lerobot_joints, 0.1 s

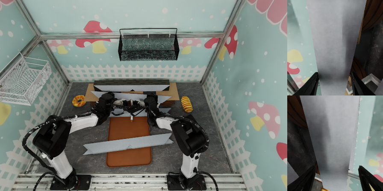R joints 29 105 55 26 27 -73, 471 -126 126, 93 1 -38, 38 -9 92, 79. L joints -28 104 57 21 -26 83, 476 141 138, 92 3 -40, -40 6 -91, 59. Camera -119 -75 894, 63 0 -78, 0 -100 0
{"right_j1.pos": 28.9, "right_j2.pos": 105.5, "right_j3.pos": 55.2, "right_j4.pos": 26.3, "right_j5.pos": 26.6, "right_j6.pos": -72.8, "right_grip.pos": 85, "left_j1.pos": -28.1, "left_j2.pos": 103.8, "left_j3.pos": 57.3, "left_j4.pos": 20.9, "left_j5.pos": -25.8, "left_j6.pos": 82.6, "left_grip.pos": 64}

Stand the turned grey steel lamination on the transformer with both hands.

{"right_j1.pos": 29.1, "right_j2.pos": 106.3, "right_j3.pos": 54.0, "right_j4.pos": 28.0, "right_j5.pos": 26.6, "right_j6.pos": -72.8, "right_grip.pos": 86, "left_j1.pos": -28.1, "left_j2.pos": 103.8, "left_j3.pos": 57.3, "left_j4.pos": 20.9, "left_j5.pos": -25.8, "left_j6.pos": 82.6, "left_grip.pos": 59}
